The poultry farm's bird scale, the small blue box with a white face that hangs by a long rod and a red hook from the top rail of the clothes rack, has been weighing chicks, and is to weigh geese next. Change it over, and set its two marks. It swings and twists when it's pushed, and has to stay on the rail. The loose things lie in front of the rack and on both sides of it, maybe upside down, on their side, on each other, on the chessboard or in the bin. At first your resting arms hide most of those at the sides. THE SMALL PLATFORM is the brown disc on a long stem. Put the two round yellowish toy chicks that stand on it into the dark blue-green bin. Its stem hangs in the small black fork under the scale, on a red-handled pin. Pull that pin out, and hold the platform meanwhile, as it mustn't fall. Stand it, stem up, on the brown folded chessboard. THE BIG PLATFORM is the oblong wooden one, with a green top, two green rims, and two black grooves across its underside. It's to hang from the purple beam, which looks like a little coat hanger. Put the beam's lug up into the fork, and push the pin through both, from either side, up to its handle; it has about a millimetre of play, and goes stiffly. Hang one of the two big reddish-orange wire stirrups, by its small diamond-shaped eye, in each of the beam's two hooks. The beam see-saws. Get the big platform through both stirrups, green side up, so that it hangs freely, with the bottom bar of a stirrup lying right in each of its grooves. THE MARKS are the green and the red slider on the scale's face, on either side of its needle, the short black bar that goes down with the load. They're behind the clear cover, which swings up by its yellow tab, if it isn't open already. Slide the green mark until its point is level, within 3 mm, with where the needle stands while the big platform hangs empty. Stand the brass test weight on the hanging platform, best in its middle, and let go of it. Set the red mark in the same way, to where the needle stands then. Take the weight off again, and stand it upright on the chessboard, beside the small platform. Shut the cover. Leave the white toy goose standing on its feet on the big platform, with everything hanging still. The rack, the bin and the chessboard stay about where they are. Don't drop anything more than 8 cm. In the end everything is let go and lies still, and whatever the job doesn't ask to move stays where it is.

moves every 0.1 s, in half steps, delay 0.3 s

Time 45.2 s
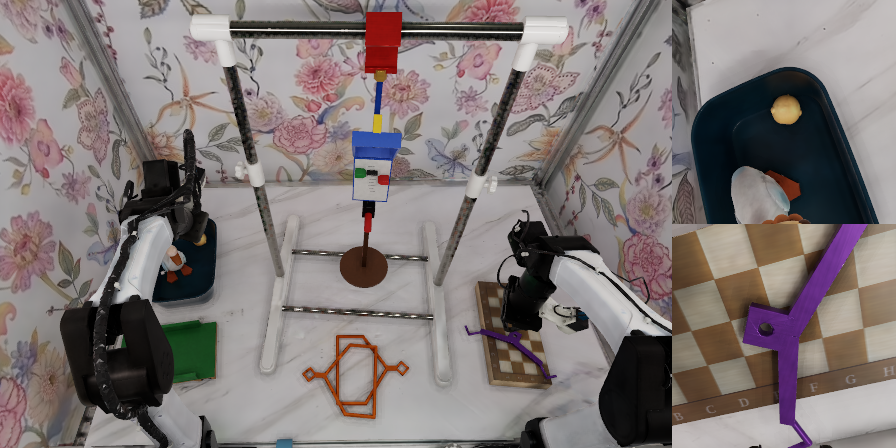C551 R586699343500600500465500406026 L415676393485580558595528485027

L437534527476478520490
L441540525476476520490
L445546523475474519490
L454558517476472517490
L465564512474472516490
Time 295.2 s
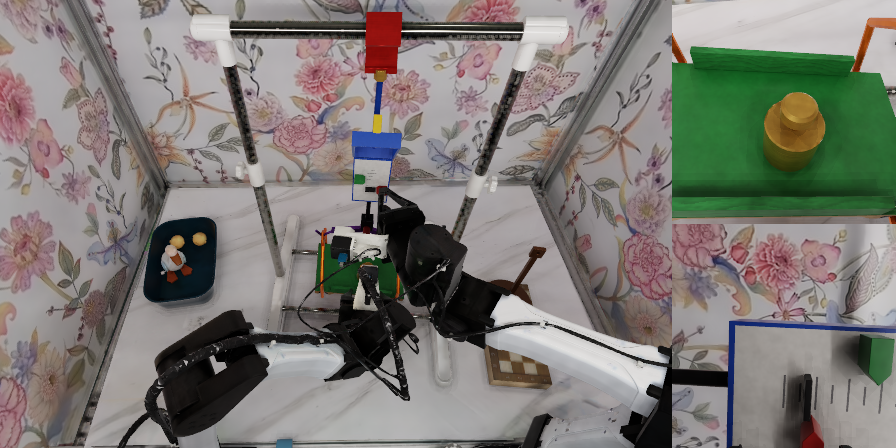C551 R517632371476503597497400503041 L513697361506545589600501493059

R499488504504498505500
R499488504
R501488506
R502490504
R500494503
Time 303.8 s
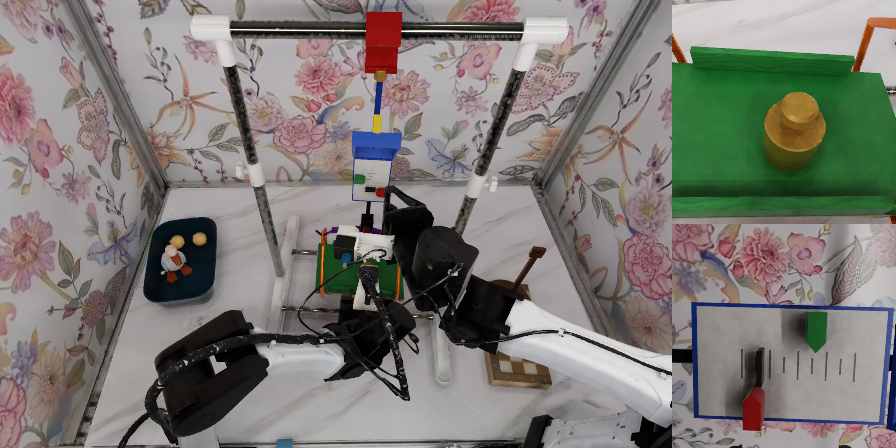C551 R519626366477502597498400501041 L513697361506545589600501493059

R496504517
R496498517
R495496521
R494494520
R497488515
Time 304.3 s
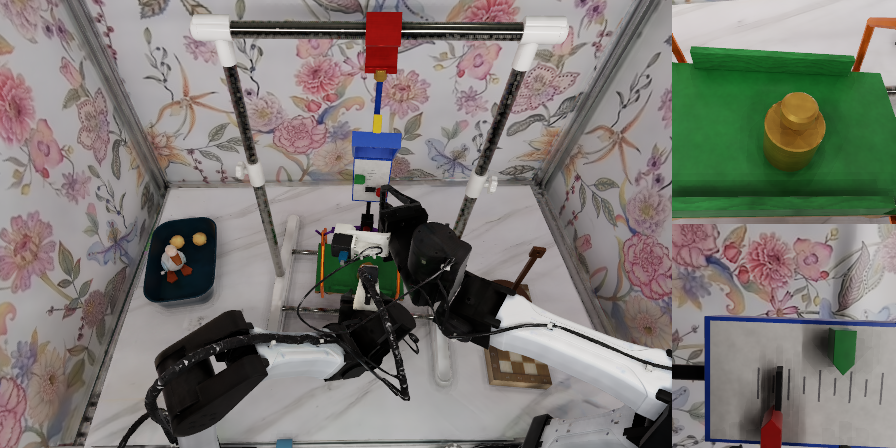C551 R518629370476503597498400502041 L513697361506545589600501493059

R500486507504496505500
R501486506504496505500
R500488503
R500488503
R502488501
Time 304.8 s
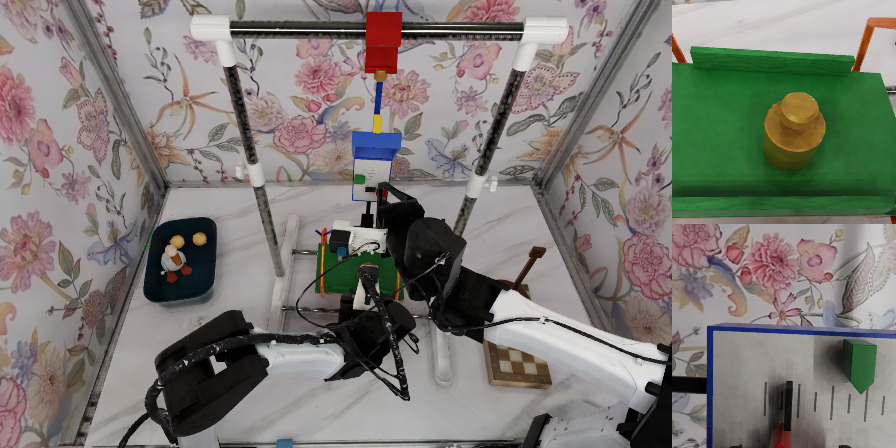C551 R517630372476503597497400503041 L513697361506545589600501493059

R502492501
R502494501
hold
hold
hold
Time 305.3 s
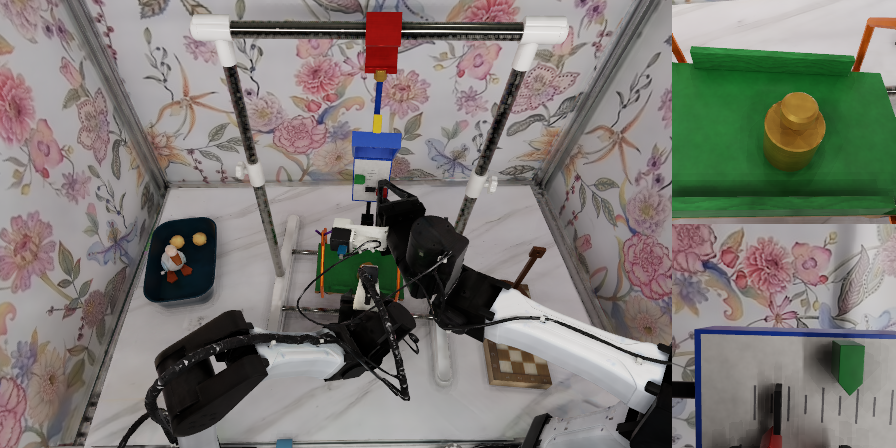C551 R517629373474502597499400502041 L513697361506545589600501493059

R501500498500500500494
R501498498500502500494
hold
hold
hold
hold
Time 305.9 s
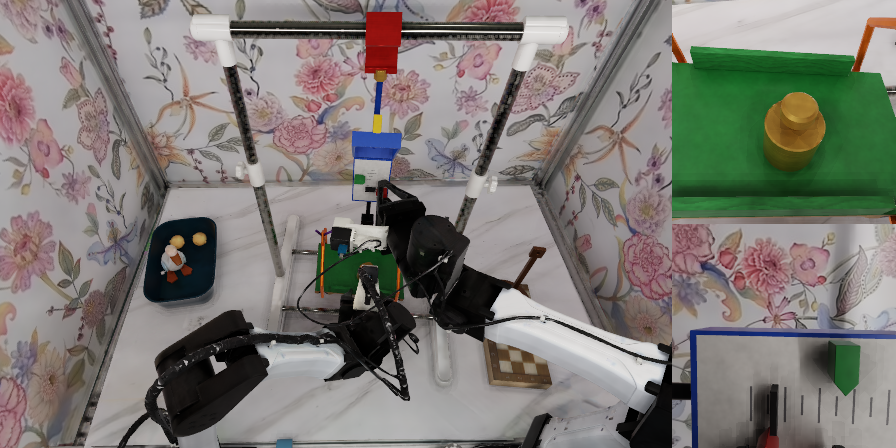C551 R517628373474501597499400501035 L513697361506545589600501493059

R501500498500500500495
R503500500501500498495
hold
hold
hold
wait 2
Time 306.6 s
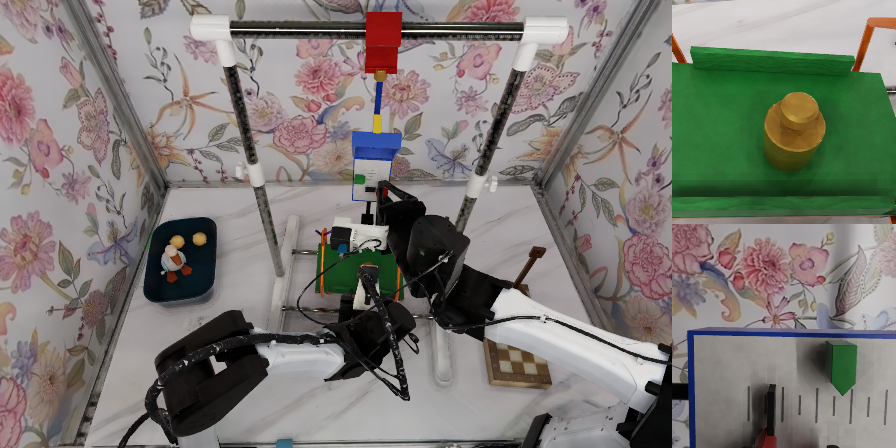C551 R517628373474501597499400501031 L513697361506545589600501493059

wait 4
R500504500498500499495
R498504499498500499495
hold
hold
hold
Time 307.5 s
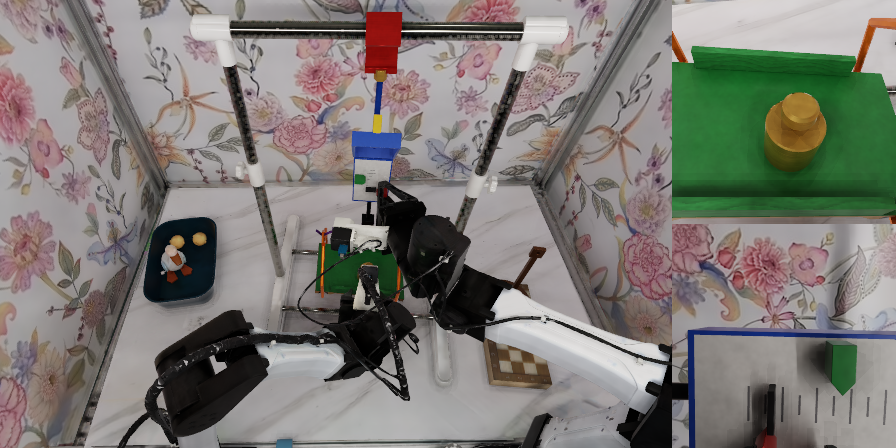C551 R517628372474501597498400501028 L513697361506545589600501493059

hold
hold
hold
hold
hold
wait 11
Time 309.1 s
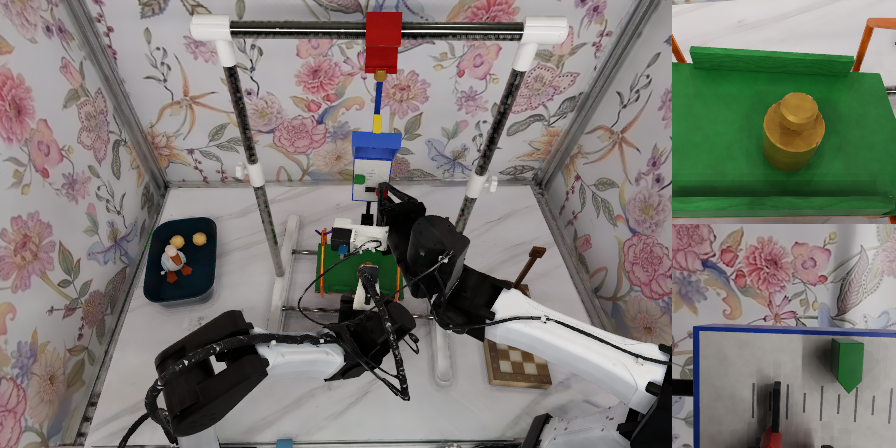C551 R517628373474502597498400501027 L513697361506545589600501493059

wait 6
R500500500500500500494
R500500500500500500494
hold
R500494500
R500494500
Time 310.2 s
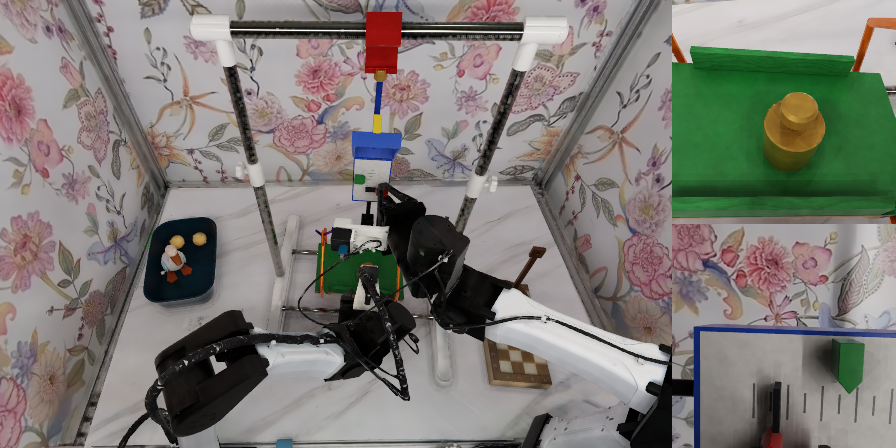C551 R517629373474502597498400502023 L513697361506545589600501493059

R500494500
R500494500
R500494500
R500494500
R500496500
R500494500
R500494500
R500494500
R500494500
R500496500
R500496500
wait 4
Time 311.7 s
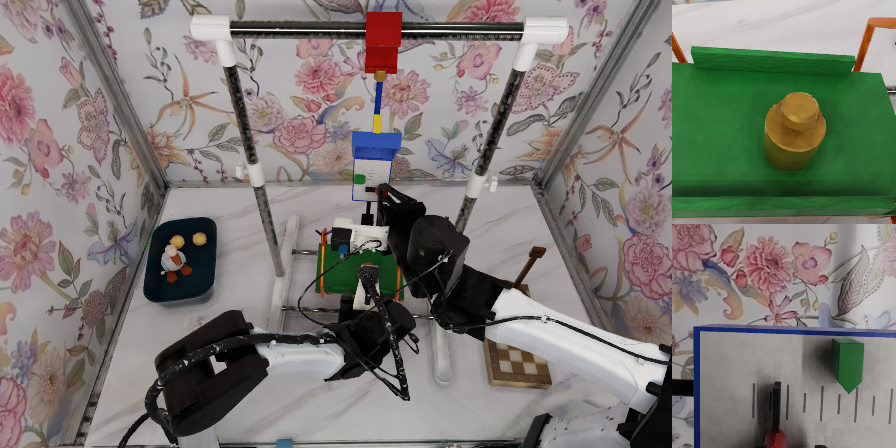C551 R517628373474502597498400502021 L513697361506545589600501493059

hold
R500500500500500500540
R500500500500500500540
R500506500498500499540
R500516500496500495530
R500518500496500495521
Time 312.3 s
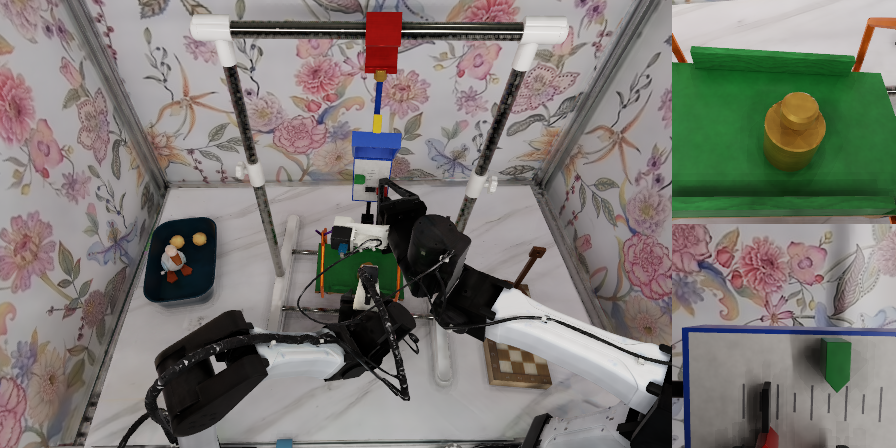C551 R517627373474500597500400500049 L513697361506545589600501493059

R500518500496500495507
R500518500496500495500
R500516500496500495500
R500516500
R505514479
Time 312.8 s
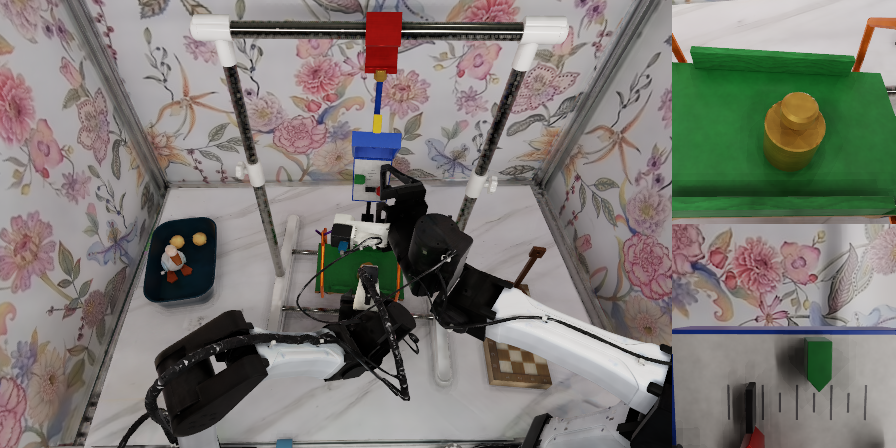C551 R517626373474499597501400499089 L513697361506545589600501493059

R511512459
R513504443498500499487
R510490441502500501487
R510486451500502503492
R508496467
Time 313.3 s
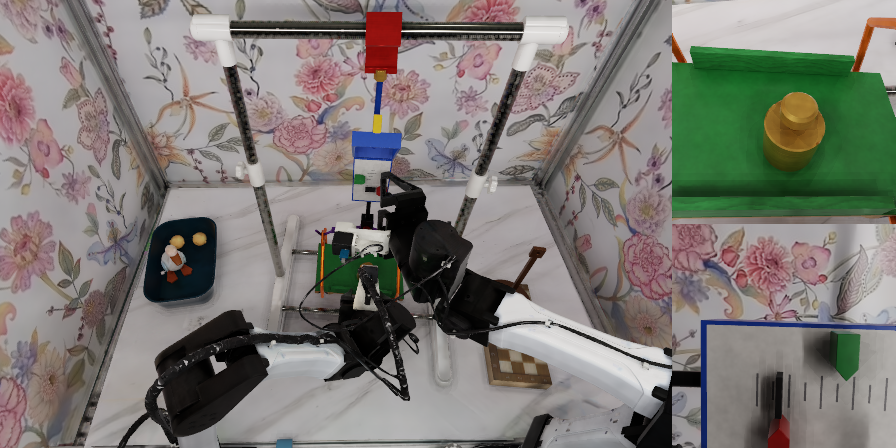C551 R518629369474502596498400501087 L513697361506545589600501493059

R492492473498506499463
R476484471498504496463
R476484478498504499480
R487482491
R499494502
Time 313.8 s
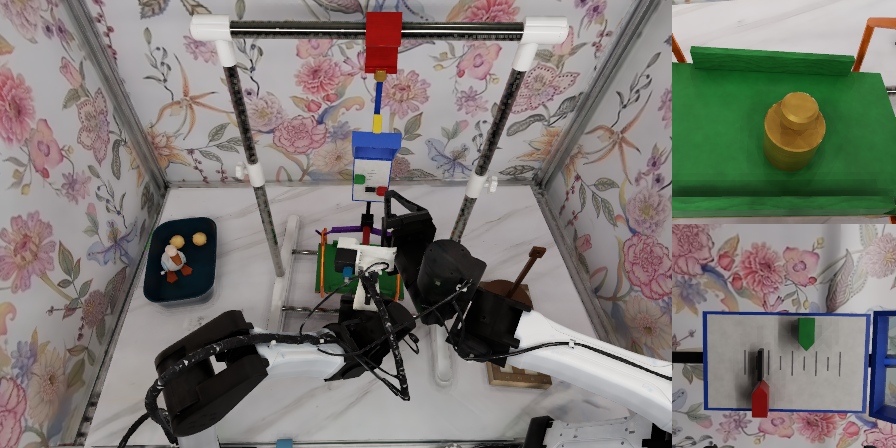C551 R517626360473501596499400501051 L513697361506545589600501493059

R499498504
R497496505
R495496504
R496494502
R499494502
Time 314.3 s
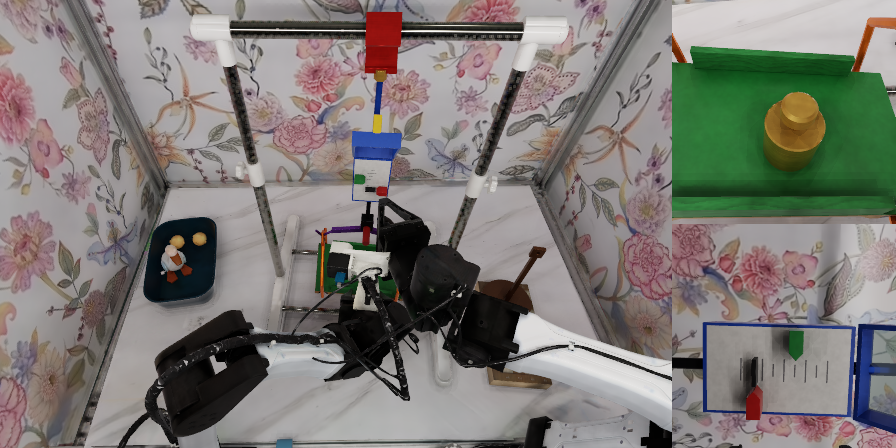C551 R516624358474501597498400501041 L513697361506545589600501493059

R500494500
hold
hold
hold
L504506515
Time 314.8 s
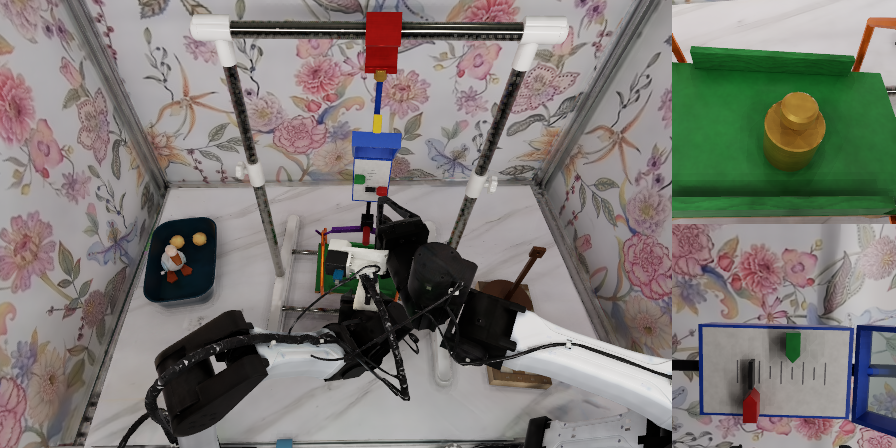C551 R515624358475501597499400501041 L513697361506545589600501493059

L507512532500498500500
L514516546498496499500
L515514559
L517508560
L516506555502500497500
L514502539
L513500534
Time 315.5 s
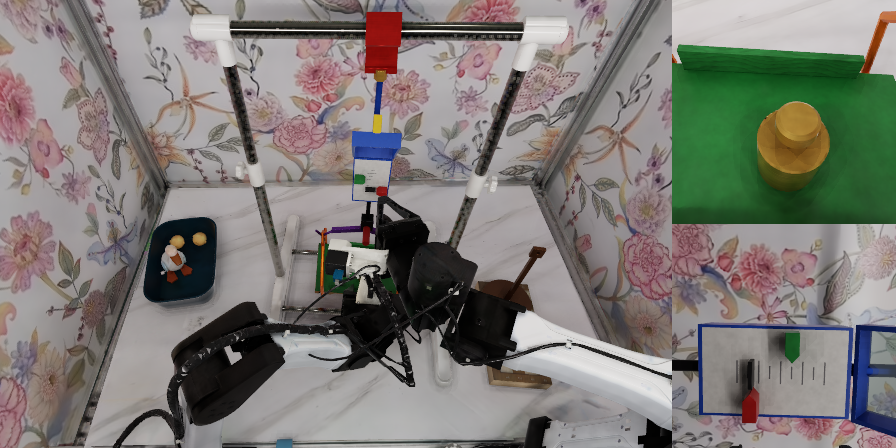C551 R515624358475501597499400501041 L514700367503547588600502495059

L511498530
L510500531
L508500527
L507500525
L507500525
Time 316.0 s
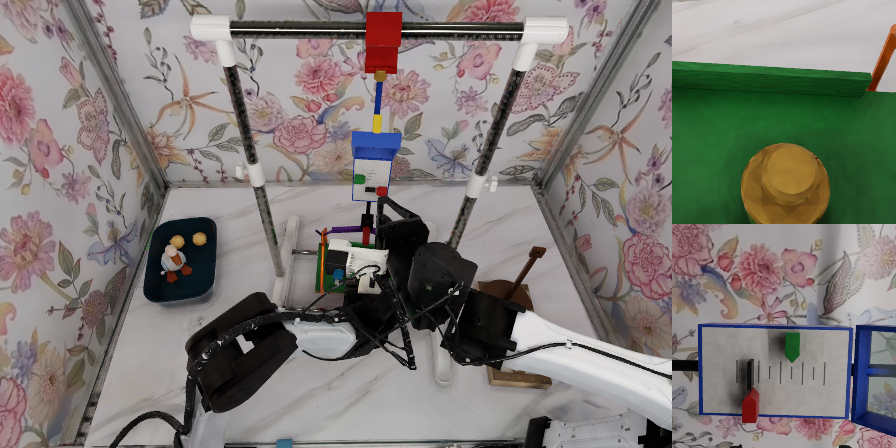C551 R515624358475501597499400501041 L515702373503546589600502496059

L506500526
L505502528
L506500523
L507500517
L506498512
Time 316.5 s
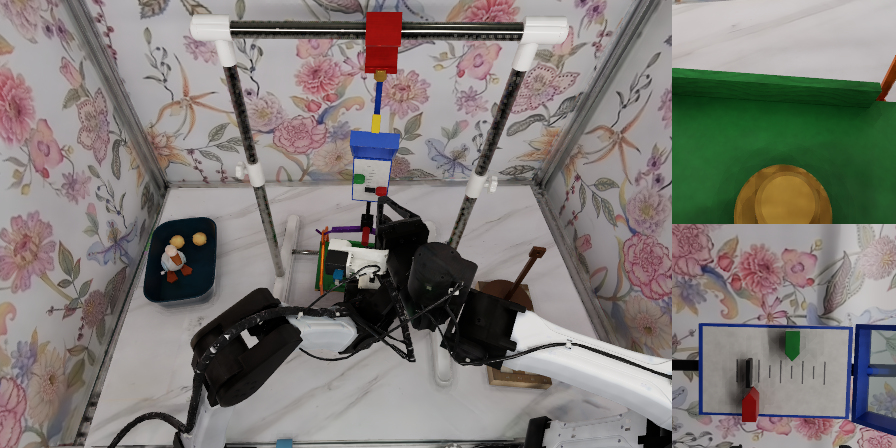C551 R515624358475501597499400501041 L515703376503546589600502495059

L505498511
L505498511
L505498511
L503498509
L503498507
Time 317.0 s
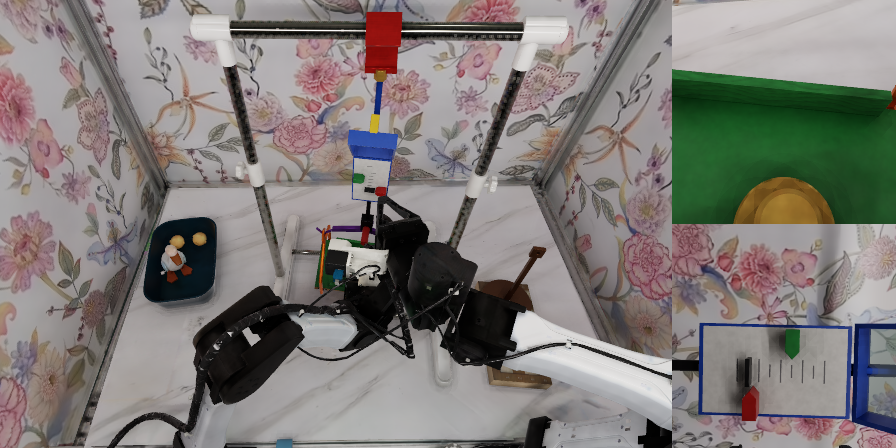C551 R515624358475501597499400501041 L515703377503546589600502495059

hold
hold
hold
L500500500500498500460
L498500499500498500460
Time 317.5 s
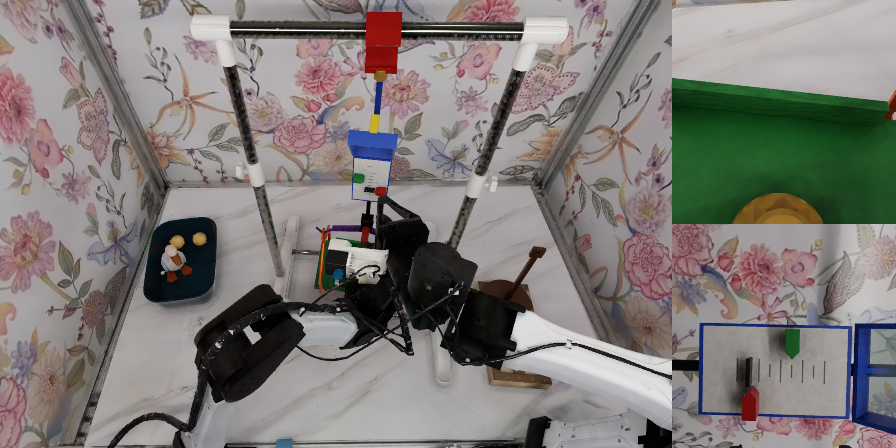C551 R515624358475501597499400501041 L516703379504546589600501495059

L501500498500500500460
L498500496500498500461
L498500496500498500461
L498500496500498500461
L498502496
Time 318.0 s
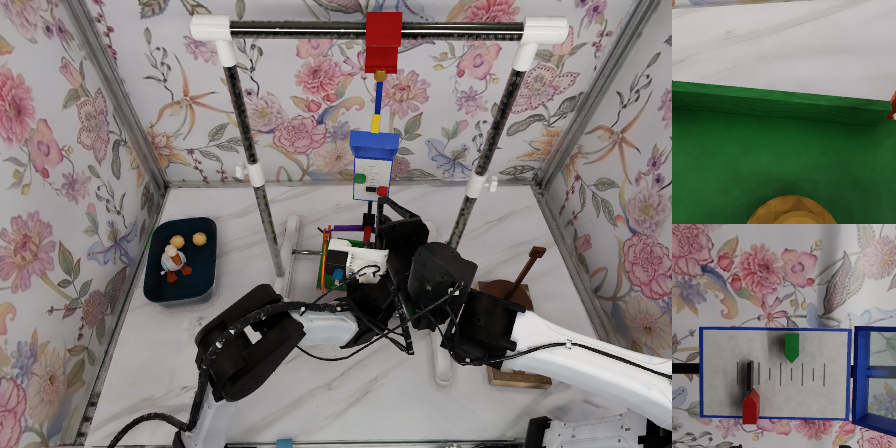C551 R515624358475501597499400501041 L516703379504546589600501495040

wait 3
L496502499
hold
hold
L502490497499502502490
L503478495499504502490
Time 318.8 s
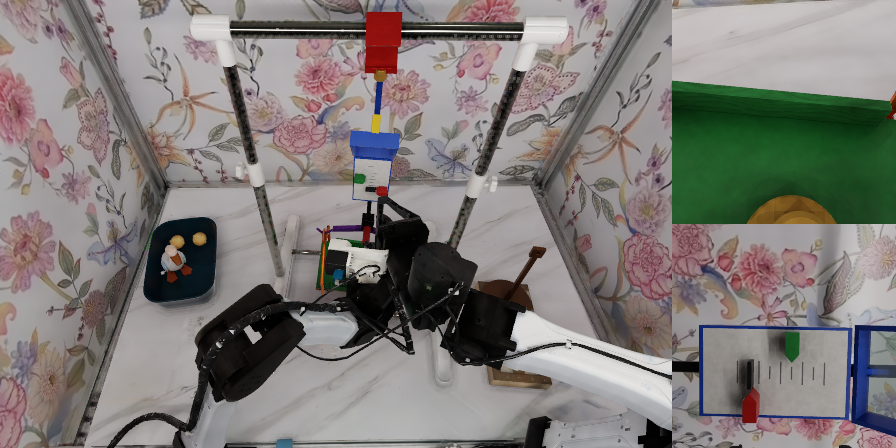C551 R515624358475501597499400501041 L515703379503545589600501496040

L505466493
L507452493501506498490
L511440495502508497490
L513430495503508495490
L515430493512508494490
L516430491519508494490
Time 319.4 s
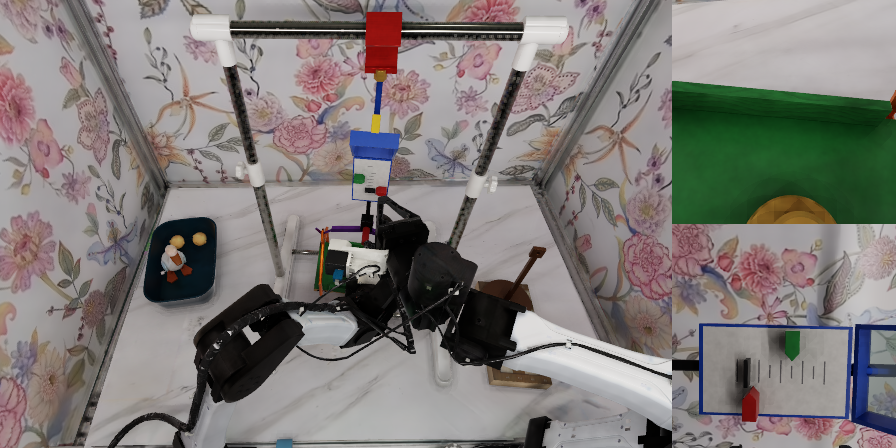C551 R515624358475501597499400501041 L515703378502547588600503496040

L515428486533506491490
L508426481547504489490
L506414485555502487490
L506398492557500484490
L507386500554498482490
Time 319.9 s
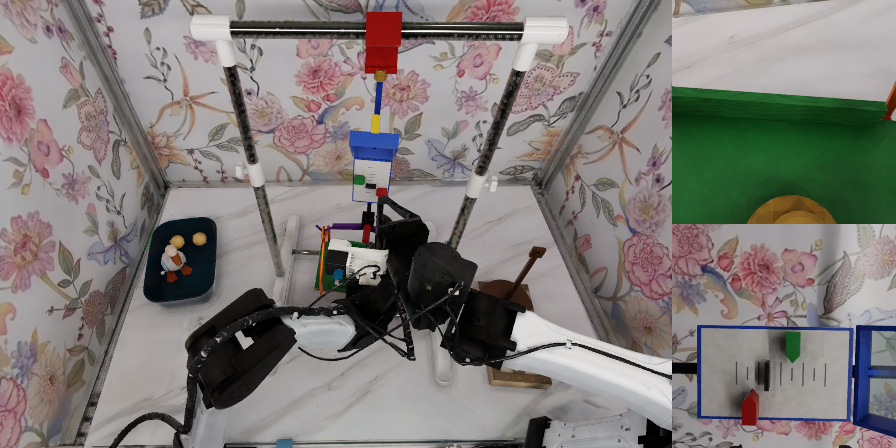C551 R515624358475501597499400501041 L515700375505544590600505492040

L508384503553498481490
L505400503541496480490
L504416505531496480490
L504432505523496482490
L504444505519498484490
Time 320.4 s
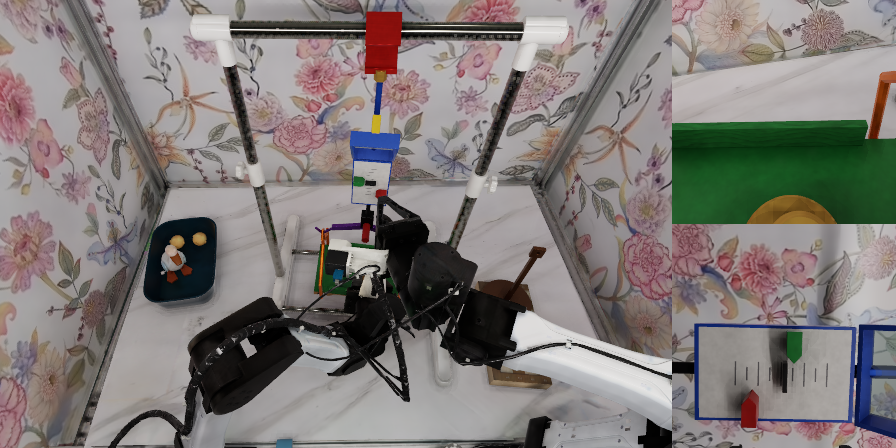C551 R515624358475501597499400501041 L516694373507523597599508490040

L502448504516498484490
L503452502516500484490
L503456502513500485490
L503460502512500486490
L503466502509500487490
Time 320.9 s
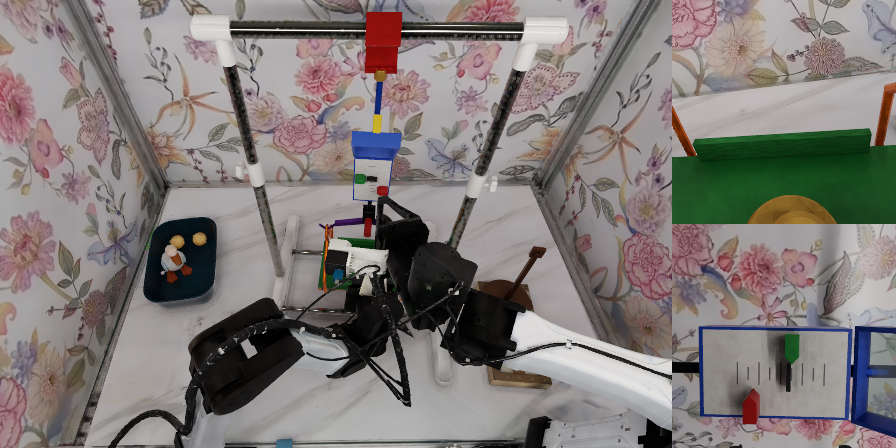C551 R515624358475501597499400501041 L516690373507517598599507492040

L504472501507500490490
L503480500505500493490
L503486500
L503490500
L503492500
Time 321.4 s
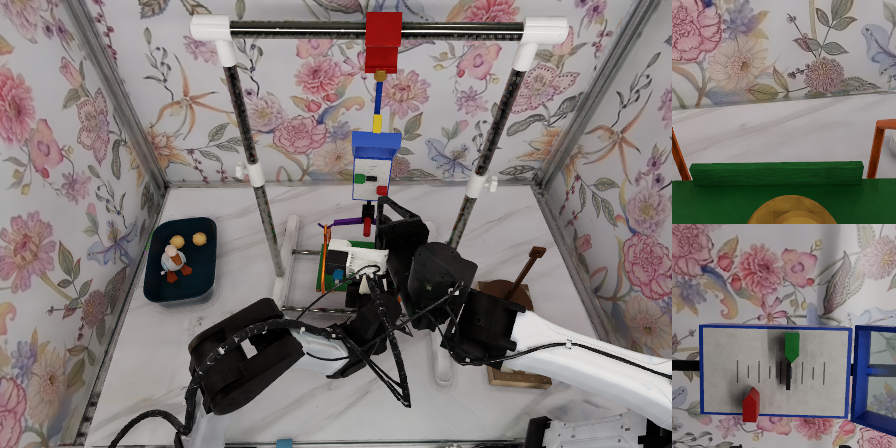C551 R515624358475501597499400501041 L516686373507512599600503493040

L503492500
L503492500
L502492501
L502494501
L502496501
hold
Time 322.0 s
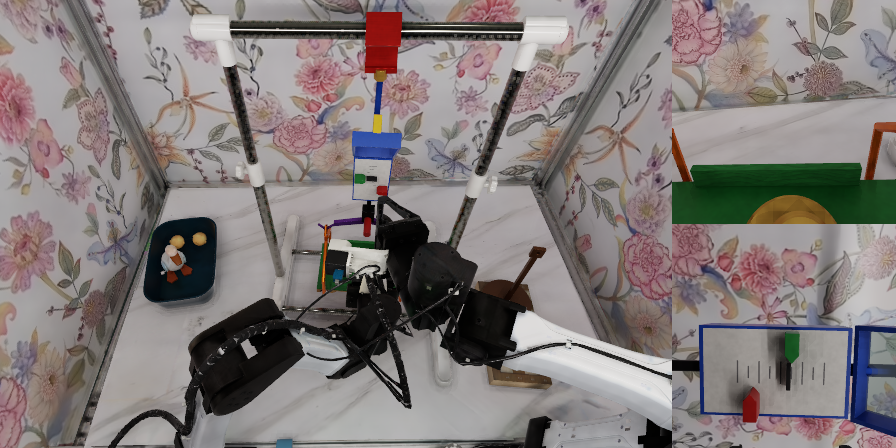C551 R515624358475501597499400501041 L516685373507511599600502493040

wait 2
L500498483
L500496466
L497494444
L489502432
L486512422495500504490
L484518418495498504490
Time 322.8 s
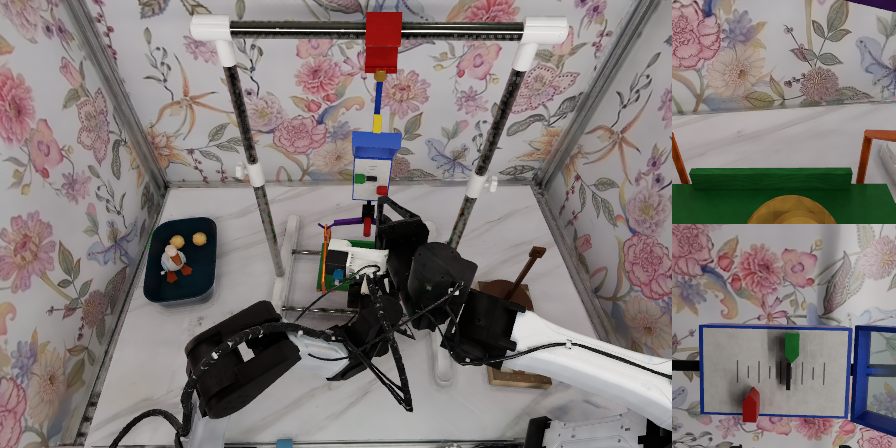C551 R515624358475501597499400501041 L517682371508509599600501492040

L500532434493506507490
L514546451493512510490
L529558472492518511490
L536566479491522513490
L550570481490526515490
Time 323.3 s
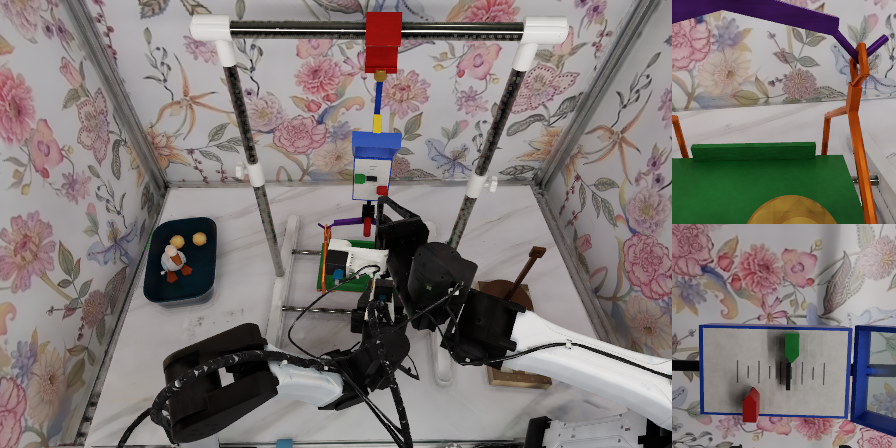C551 R515624358475501597499400501041 L520679355514509599599499486040

L560574481487530518490
L570570480486532517490
L574560481486532517490
L576556485486530517490
L576558485486530517490
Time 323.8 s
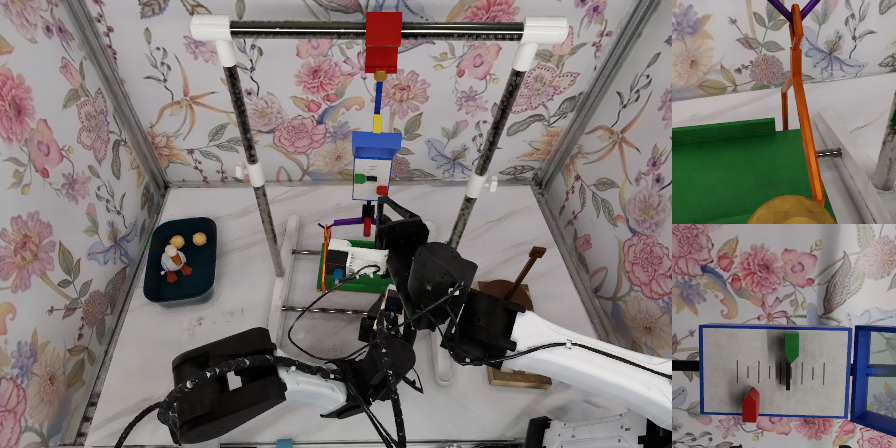C551 R515624358475501597499400501041 L527684351526513596597502474040

L575562487484530520490
L574564485482530522490
L574562485482530522490
L575560487482530522490
L575562487482530522490
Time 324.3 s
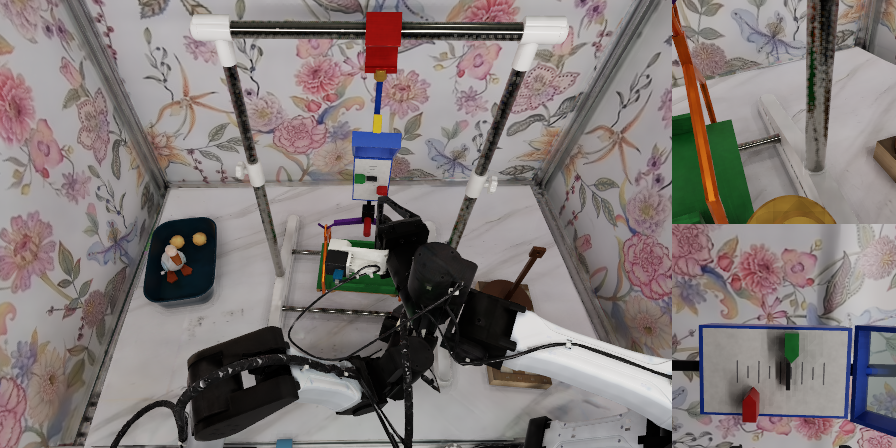C551 R515624358475501597499400501041 L540687349541519589591503458040

L575562487482530522490
L574560488482530522490
L574560488481530523490
L574558488482530522490
L573556490482530522490
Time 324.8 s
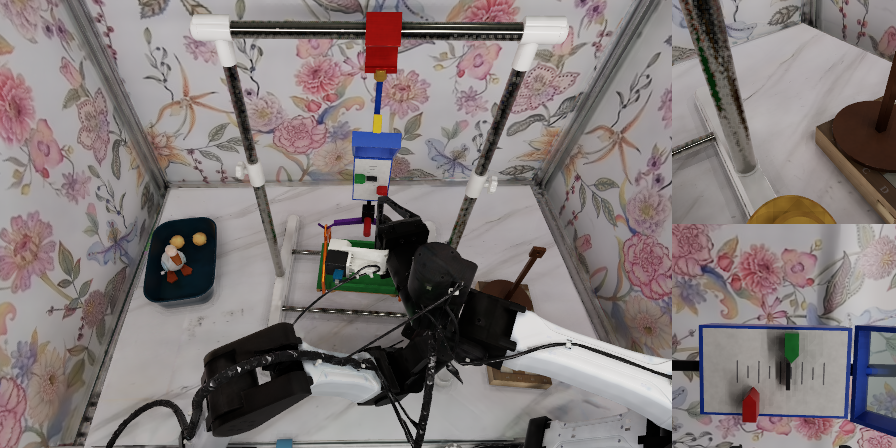C551 R515624358475501597499400501041 L554689347554529579582505443040

L572558491484528523490
L569558495484528523490
L567558498485528521490
L564558499484530520490
L563558497485530519490
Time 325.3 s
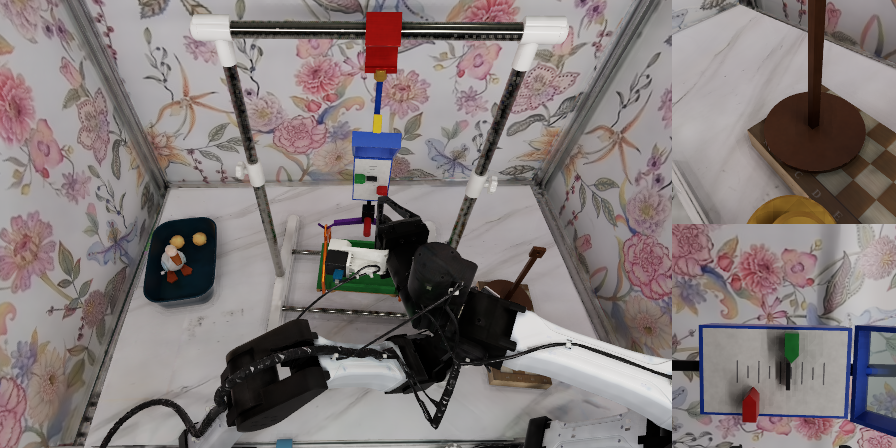C551 R515624358475501597499400501041 L569690345564539566570505429040

L564558496485530519490
L562558495486532517490
L562558492487532515490
L559558492486534512490
L557560491488534511490
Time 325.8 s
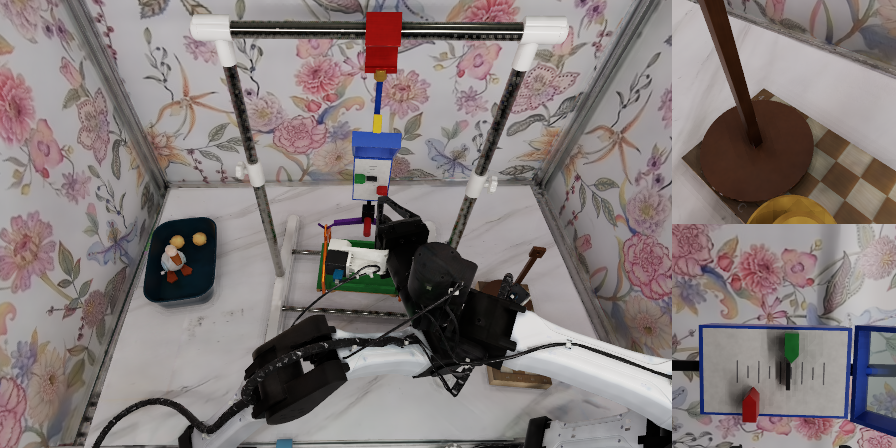C551 R515624358475501597499400501041 L582692344570547553559504419040

L549574493489530509490
L537586492492526509490
L523584494493520507490
L512582496493514507490
L509570501495508504490
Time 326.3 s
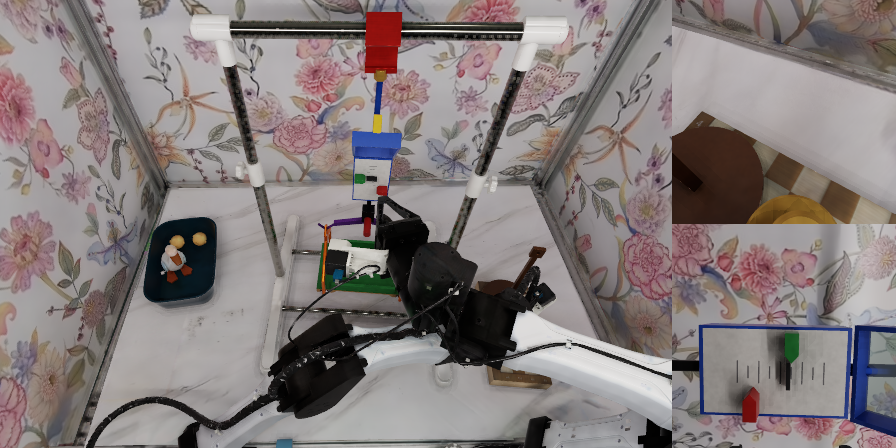C551 R515624358475501597499400501041 L594695343578552536542501409040

L507558505497506500490
L506554509
L506552509
L506552509
L503558509
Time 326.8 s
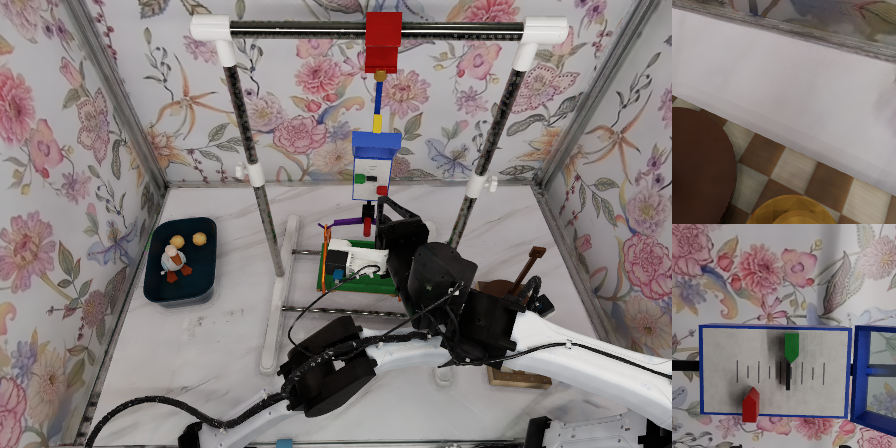C551 R515624358475501597499400501041 L596704341577556531537500407040

L501562508
L500566507
L500564507
L498562506
L498556506
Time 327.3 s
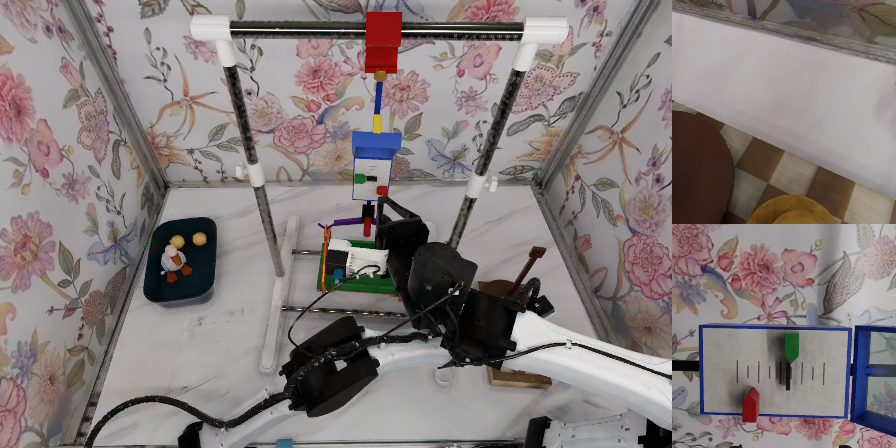C551 R515624358475501597499400501041 L597705341578554531536500407040

L498552506
L498550506
L498550506
L497548505
L496536502
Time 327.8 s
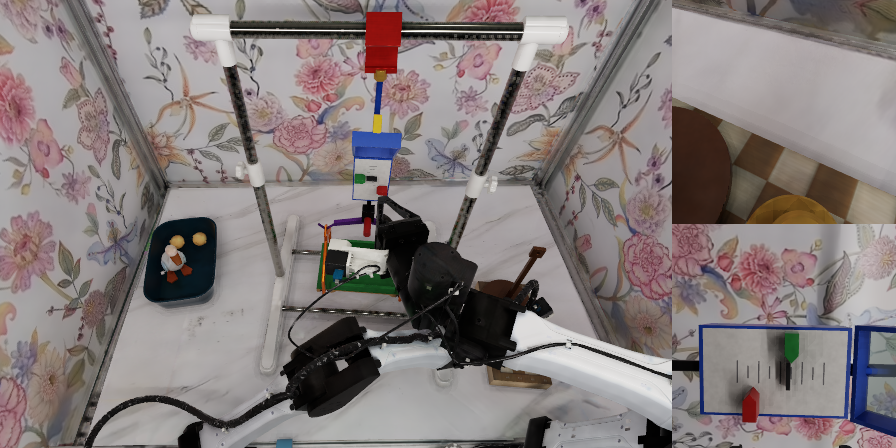C551 R515624358475501597499400501041 L597706341578554531536500407040

L497520498
L495520497
L495520497498500506490
L495520497498500506490
L495518497498500506490
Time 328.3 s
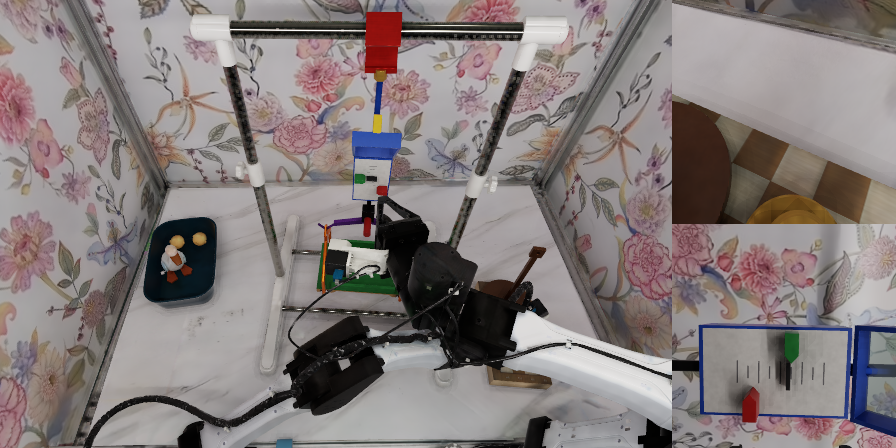C551 R515624358475501597499400501041 L597710343580553530535499406039

L495518497498500506490
L495518497498500506490
L495518497498500506490
L495518497498500506490
L495518497498500506490
L495516497498500506490
L495516497498500506490
L495516497
L495516497
L495516497
L495516497
L495514497
L494514498
L494514498497500505521
L494514498498500503521
L495514497498500503519
L501490498
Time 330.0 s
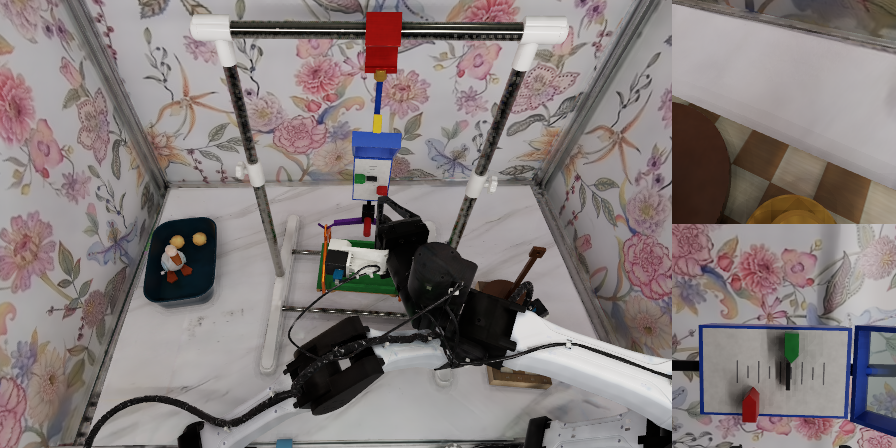C551 R515624358475501597499400501041 L597710343580553530535499406039

L503480500
L502480501
R506484485 L485466494
R511466471 L468452487
R519438448 L450428480
R533414435 L449404479
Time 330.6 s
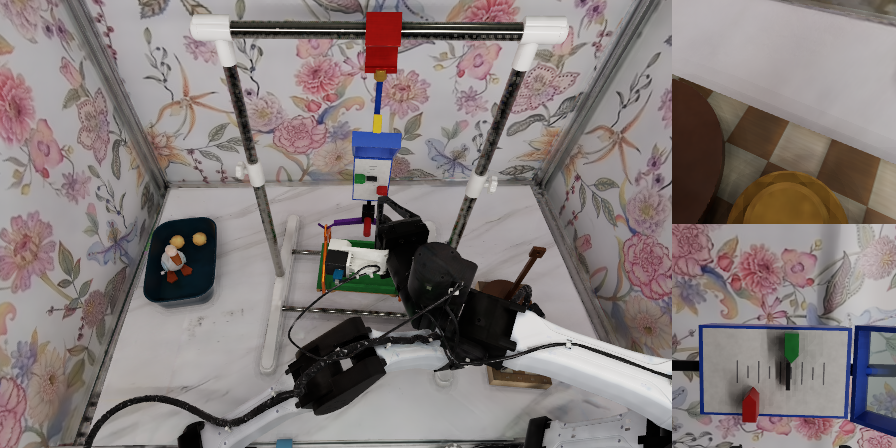C551 R515624358475501597499400501041 L596715342578556529535500406059

R535412446500504500513 L453386487501496491500
R530426467500506497513 L459368496505492486500
R517446490497508491523 L453380508507484483500
R504460501495506487516 L441404518507478483500
R492460504495504487524 L432428524506472485500
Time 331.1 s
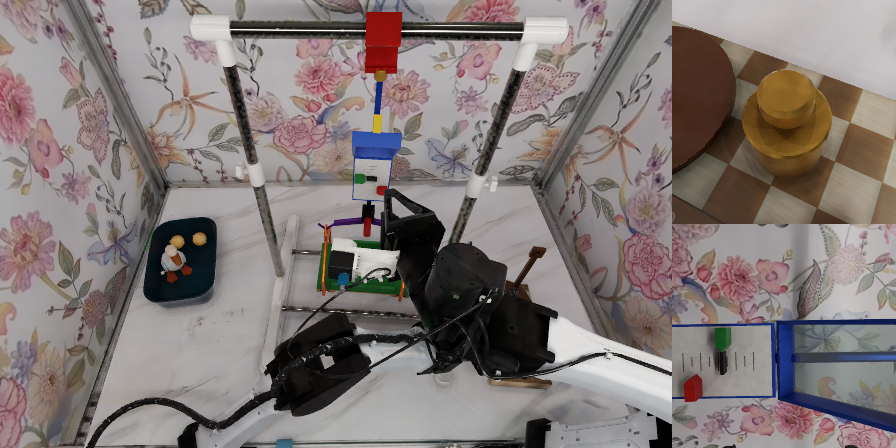C551 R516609349472498596503400499049 L585711338574561528535500406059

R491462503495502487516 L432432531507468483500
R489470519495502487517 L433424536508464479500
R488480535496502488510 L434414542511464474500
R481498560496502488506 L435410545512462472500
R477514579495500487500 L433412544512462472500
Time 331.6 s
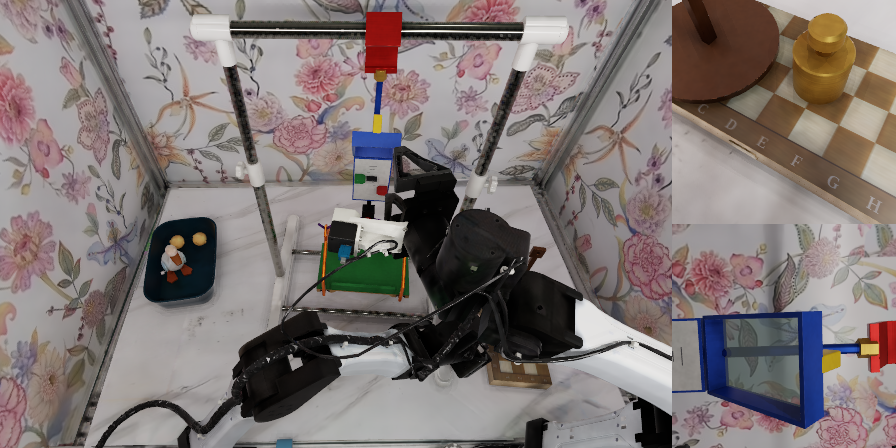C551 R516594348474498596504400499085 L570707337569563536545501411059

R469518586495498489500 L430416544512460472500
R468516585496494492500 L427418542514460473500
R469512576497494493500 L426422543514460473500
R473508571498494496500 L424424542514460473500
R481506545498494496500 L425426541514460473500
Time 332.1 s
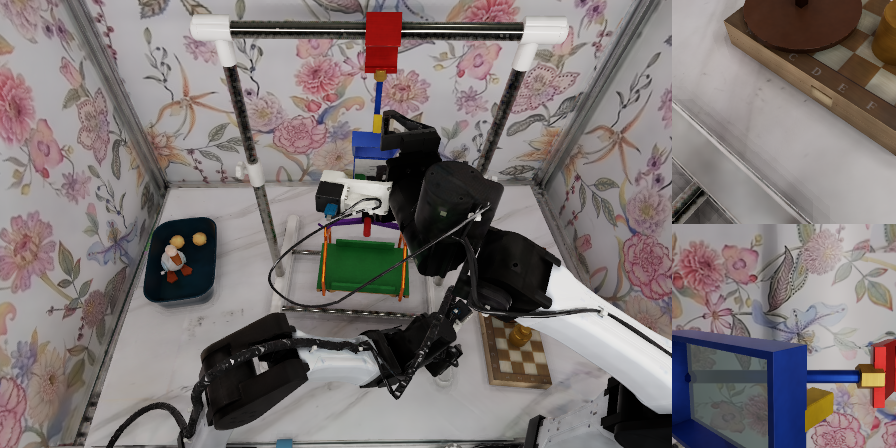C551 R513592362477499597501400500093 L553704340562560550561503421059

R487506522498494496500 L425428541514460473500
R492508504498494496500 L427430539517462473496
R497504500 L425434538517462473500
R499504502 L423436537515462474500
R502504501 L424436535515462474500
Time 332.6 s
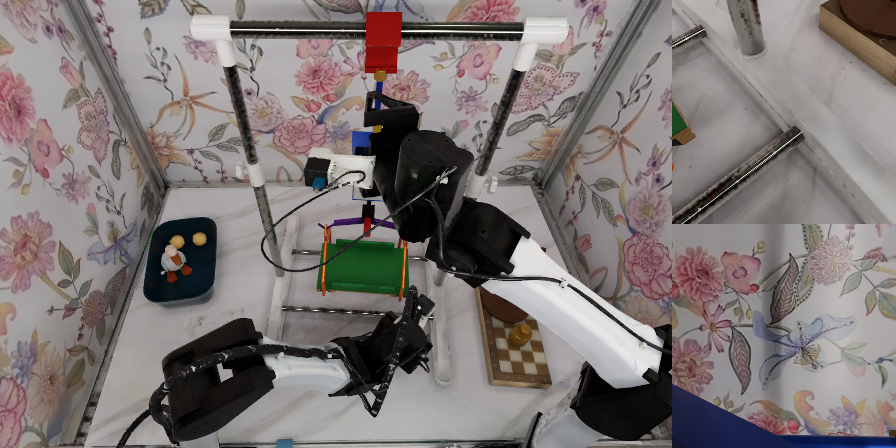C551 R510593372476500597500400500093 L538702343554557563574504433059

R503504502 L424436535518462474500
R503502502 L420440534517460475500
L417444535517460475500
L414444535517460475500
L413446534519460477500
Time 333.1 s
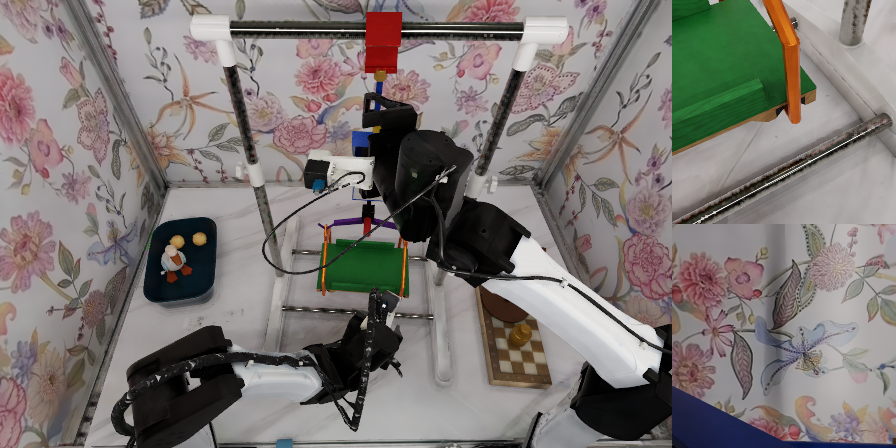C551 R509593372474501597499400501093 L522700346543551574585505448056

L412448532519460477500
L413448530519462477500
L413450530520462478500
L413452530520464478495
L416454529519464479495
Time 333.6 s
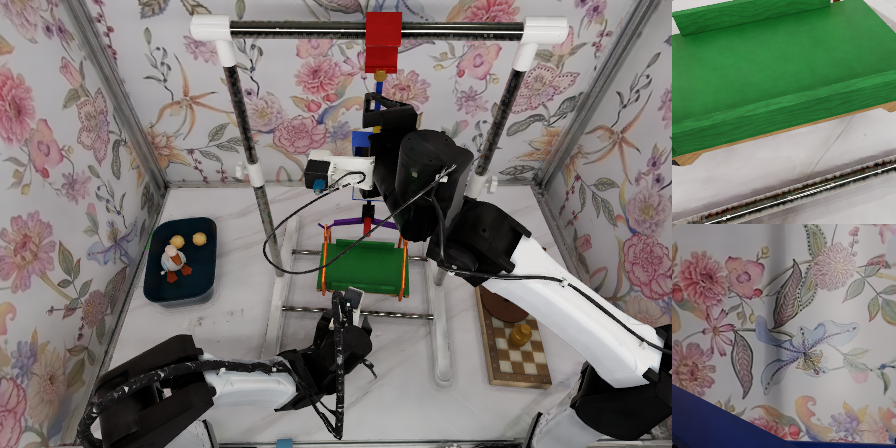C551 R509594373474501597499400501093 L503699349527545585595504468056

L416454529519464479500
L419454529521466480500
L416456527520466482500
L414458525519466484500
L414458525520466485500
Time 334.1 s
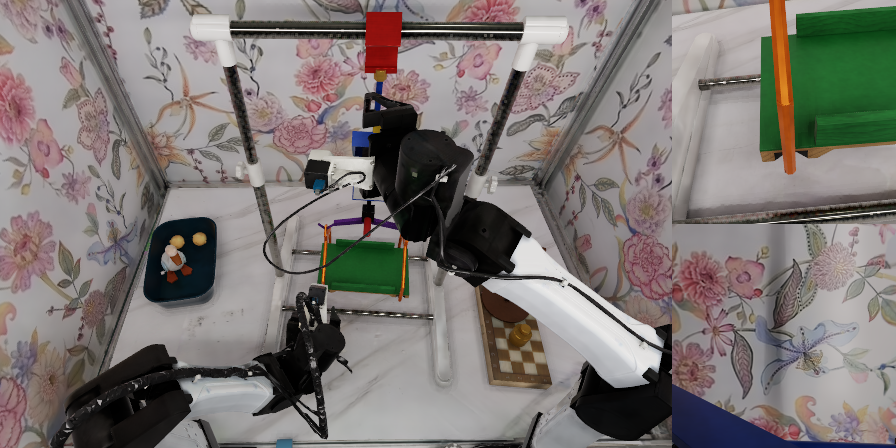C551 R509594373474501597499400501093 L487698353511539591599503487051

L413460527520466485500
L411462526521468488500
L410460528521468488500
L413458527521470490500
L417458528521472490500
